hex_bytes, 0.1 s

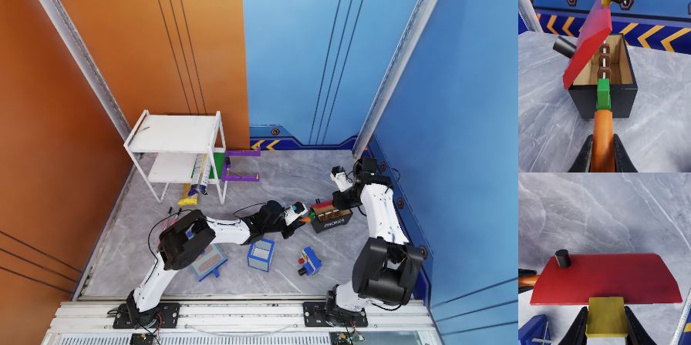R 289 715 457, -12 92 36, 95 0 30, 32. L 161 807 430, 87 39 29, 31 1 -95, 17. Camera 879, 0 76 64, 100 1 0

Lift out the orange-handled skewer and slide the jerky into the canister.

8177FE8027FD7B8800FFF800800800800800800FFF
